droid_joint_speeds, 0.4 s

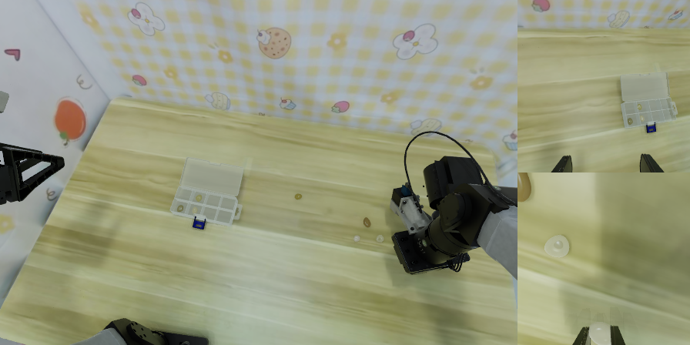R joints 0 86 47 -56 1 -16, 210 -232 36, -9 -1 -100, 28 -96 -2, 15. L joints 52 85 85 -81 43 57, 260 371 253, 62 -33 -72, -25 -94 22, 49. Camera 101 11 615, 41 10 -91, 11 -99 -6

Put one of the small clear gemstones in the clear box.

[0.50, 0.14, 0.17, 0.00, -0.01, 0.51, 1.00, 0.00, 0.00, 0.00, 0.00, 0.00, 0.00, 0.48]
